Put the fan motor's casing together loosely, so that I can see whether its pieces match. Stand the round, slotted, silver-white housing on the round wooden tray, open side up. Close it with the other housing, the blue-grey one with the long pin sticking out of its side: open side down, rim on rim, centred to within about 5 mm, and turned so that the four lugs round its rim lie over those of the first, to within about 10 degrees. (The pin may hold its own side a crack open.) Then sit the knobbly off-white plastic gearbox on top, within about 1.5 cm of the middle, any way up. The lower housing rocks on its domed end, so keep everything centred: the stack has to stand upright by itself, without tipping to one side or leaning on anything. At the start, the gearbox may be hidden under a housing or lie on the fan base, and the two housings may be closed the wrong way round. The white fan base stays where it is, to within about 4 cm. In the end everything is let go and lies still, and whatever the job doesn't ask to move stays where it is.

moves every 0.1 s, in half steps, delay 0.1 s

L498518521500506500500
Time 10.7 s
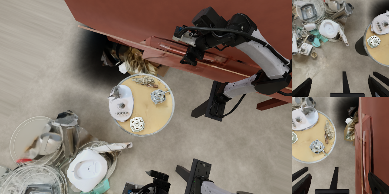C575 R541672346456588515533500594092 L498670214454587515532501595092

L496538542499510497500
L494568575499520497500
L495582593499526497500
L497594604498532495500
L498598607496536494500
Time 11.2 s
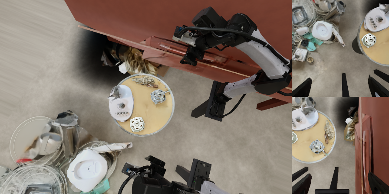C575 R541672346456588515533500594092 L496682228457588521546501589092

L494606612496540494500
L494614612493544491500
L495616610493548491500
L496614613493554491500
L498612607495560491500
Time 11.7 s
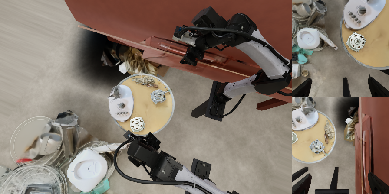C575 R541672346456588515533500594092 L492705252467590529569502573092

L502610604495562491500
L501592578499550493500
L503576557500540496500
L503538531503524499500
L508518518503516499500
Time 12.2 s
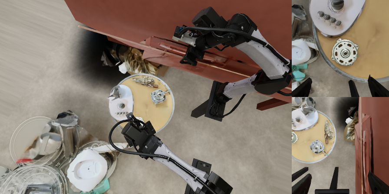C575 R541672346456588515533500594092 L490725268480592533586501550092

L510506513503512499500
L508504512503510499500
L509504510501508496500
L509504510501508496500
L507504509501506498500
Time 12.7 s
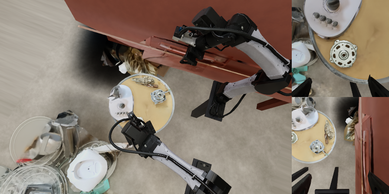C575 R541672346456588515533500594092 L490726269482592534588500547092

L504500506
hold
hold
hold
hold
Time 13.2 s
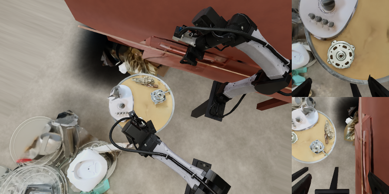C575 R541672346456588515533500594092 L491727270483592535589499545092

L497512507
L494526515
L491542522
L491552522
L497542514
L500542506497494497500
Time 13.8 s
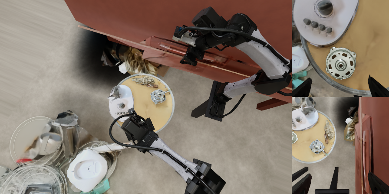C575 R541672346456588515533500594092 L489732274483592536590500543092

L497538507499494497500
L495538507498494499500
L500532500497494497500
L501526498498494499500
L498524499498494499500
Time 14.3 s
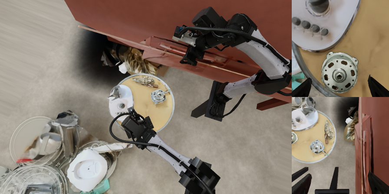C575 R541672346456588515533500594092 L488738277483592536590499543092

L500526500498494499500
L500528500496494499500
L499520497496494499500
L499520497496494499500
L494520498498494499500
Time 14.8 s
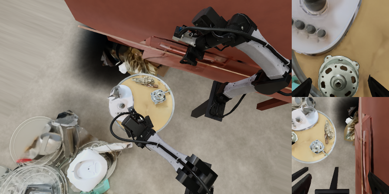C575 R541672346456588515533500594092 L489742278484592536590499543092

L494516498
L497512497
L497506497
L497506497
L497506497
L498506495
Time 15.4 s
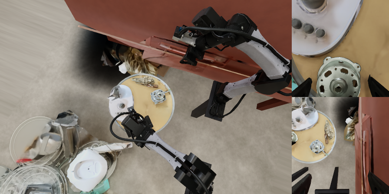C575 R541672346456588515533500594092 L488743278484592536590499543092

L500506496
L500506494
L500504496
hold
hold
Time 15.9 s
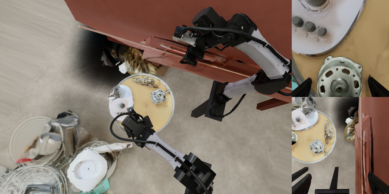C575 R541672346456588515533500594092 L488744278483592535589499545092

hold
hold
R491506486499498508500 L500500500500500500462
R479512472496496516500 L500500500500500500462
R466516450492492531500 L500476500500500500482
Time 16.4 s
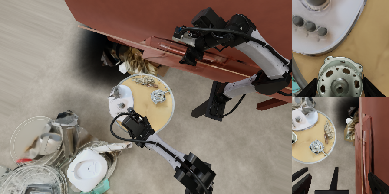C575 R541673346455588515533500595092 L488744278483592535589499545070

R459512430487488544500 L500454500500500500486
R457516414479482552500 L502412505512492487486
R454518406474478554500 L499372514524482477486
R454522404470472553500 L495348535544470466490
R457524403469466550500 L484332545558460458490
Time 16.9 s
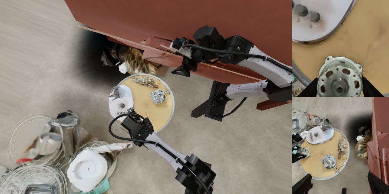C575 R530678335428569507521513597092 L492739275496595532586487550069

R462522407469462546500 L493342545562458447490
R464520406470458544500 L504354545561458440490
R469518410471456540500 L509364547557460432490
R472518413473454535500 L514372546555462427490
R477516418475454531500 L514382546553464422490
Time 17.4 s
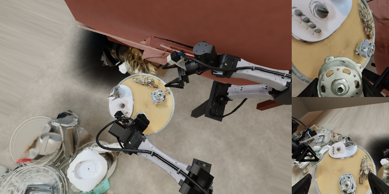C575 R519684320409535479489528595092 L493716281517578560552441562069

R479518423478452528500 L516392541548466418490
R482522426480452522500 L518392542545470415490
R483524431482452519500 L517386539544472412490
R484520433486450518500 L517384537543478414490
R487520436487450516500 L516384535540480415490
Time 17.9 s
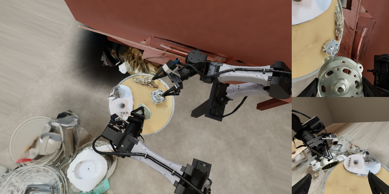C575 R512686311412513455460529587092 L496705287534553578505416554069

R490518440490452513500 L512394529535486428490
R492516445492456510500 L513404522530490436490
R488510450494468504500 L511426511522496457490
R483502452496480500500 L512446503514500469490
R485486466497488503500 L512456498511502483490
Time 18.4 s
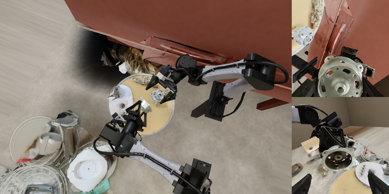C575 R508691302424503435438528573092 L498694292541528587469415542069

R487474484500494506500 L507462499512502492490
R489470496499498508500 L503464499512502496490
R490472498501498509500 L503464499512500498490
R490474498501498507500 L502468501511500500490
R491476496501498507500 L501474498506500500490
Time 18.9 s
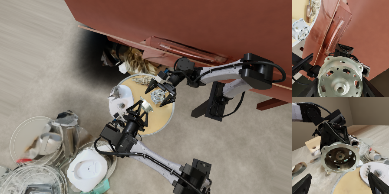C575 R508691299426503432436529571092 L499691292543523588464416540069

R493480497500498504500 L503480497
R497490497 L501482496504500506490
R498494499 L499484497503500508490
L499486497504500506490
L498488499502500505490
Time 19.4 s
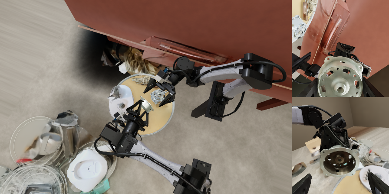C575 R507688299427501432435527571092 L499690292543521588462416538069

L496494499
L498496499
hold
hold
hold
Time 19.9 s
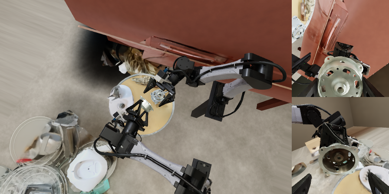C575 R506688299427501432435528571092 L499688292543520588464414537069

hold
R495498496499498504500
R493496491498496506500
R489496489496496505500
R487496488
R487496490
R490496494
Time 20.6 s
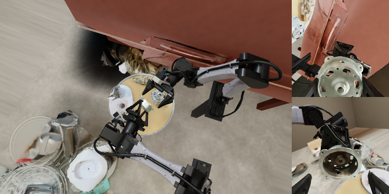C575 R505688296429499430432528568092 L499688292543520588464414537069

R494496500
R495498502
R496498505
R496498505
R496498505
R496498505
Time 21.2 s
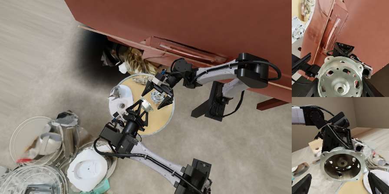C575 R505687295430499429431528567092 L499688292543521588464414537069

R496500505
R496500505
R497500503
hold
hold
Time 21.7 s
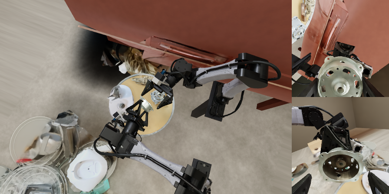C575 R504687296429498430432527568092 L499689292543521588464414537069

hold
hold
R496498500
R492498499
R491500496
R492502493
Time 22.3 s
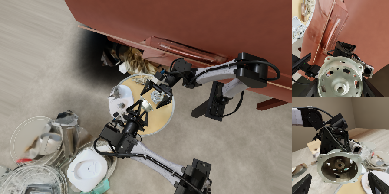C575 R503687296429498430432527568092 L499689292543521588464414537069

R491502490
R492500488
R490498487
R490500487
R487502488
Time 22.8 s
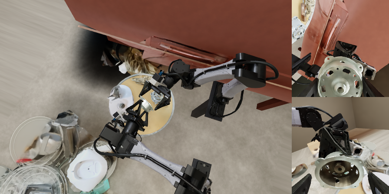C575 R501687294429498430432527568092 L499689292543521588464414537069

R489502489
R492502493
R496502494
R499504497
R499504497
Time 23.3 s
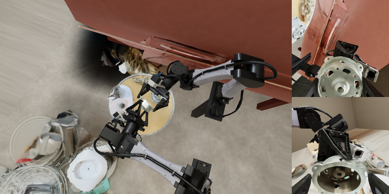C575 R500687293429498430432527568092 L499689292543521588464414537069

R501504498
R501504498
R501504498
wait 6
R501500498500500500474
R501500498500500500474
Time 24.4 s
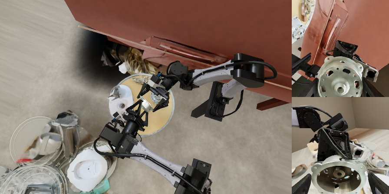C575 R500687292429498430432527568087 L499689292543521588464414537069

R499500502500500500485
R500500500500500500485
R500500500500500500485
L500500500500500500524
L500500500500500500524
L500500500500500500516
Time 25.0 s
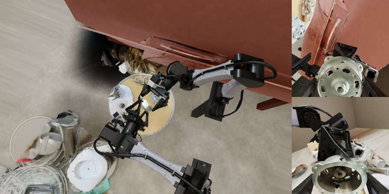C575 R500687292429498430432528568082 L499689292543521588465414538084

hold
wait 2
L494498489
L489496478
L473494455501500513500
L462502438499498525500
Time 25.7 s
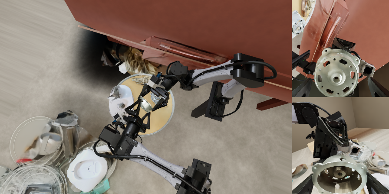C575 R500687292429499430432528568082 L500685289543521588460417539091

R501512498499504491490 L460514417490498556500
R502526494497508480490 L466520402477496579500
R504540489500514463490 L485512391462496590500
R509542488504518457490 L503498385452496593500
R508538490513522451490 L509504381443494589500
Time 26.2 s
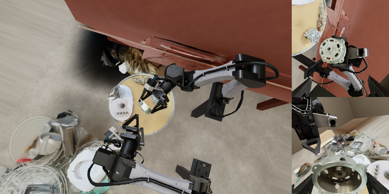C575 R500696290428513432443543569082 L495679271526542587489412546091

R502532494520524450490 L503522379438490581500
R495526496531522450490 L500530375431486571500
R490524498540518449490 L500530371429484564500
R487528499548512450490 L498528385437486550500
R484542502553508448490 L494528396444488538500
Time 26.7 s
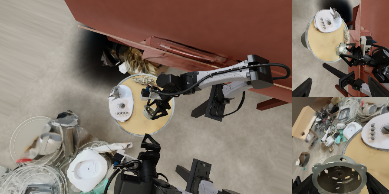C575 R505710287441559446478553582082 L499672249487571569527436572092

R485560505559502444490 L489538431460494519500
R487564506561498445490 L487544456473496504500
R484564507563490450490 L488546476480500496500
R487568506565486451490 L491540484485500494500
R486572507558482458490 L493538486488500493500
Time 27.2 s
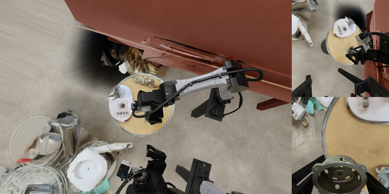C575 R507723284482595475495524597082 L499671240473578556532452582092

R488574508552482467490 L492538488488500493500
R489564511533488483490 L493532491491500494500
R489556511519492495490 L491522494493500495500
R494530510508496501490 L494514498
R497518507 L496506500
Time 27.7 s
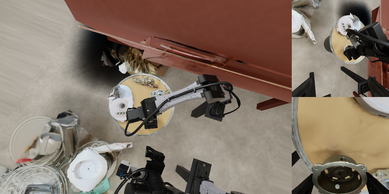C575 R505736284502600499488502599082 L499675238475582552531456584092

R506514507
R509514506
R509514504
R509514504
R509514504
R509512504
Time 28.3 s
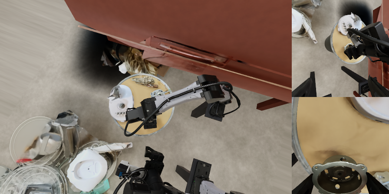C575 R504736285500600500487500599082 L498676238475582552531456584092

R506510502
R504506501
R502504501
hold
hold
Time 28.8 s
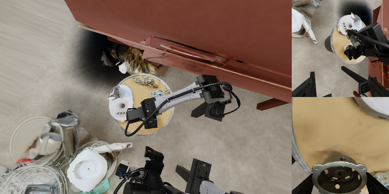C575 R505738285502600500487500599082 L498676238475582552531456584092

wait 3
R502506501
R502512501
R503516503
R501516503
R502510501
R501508503
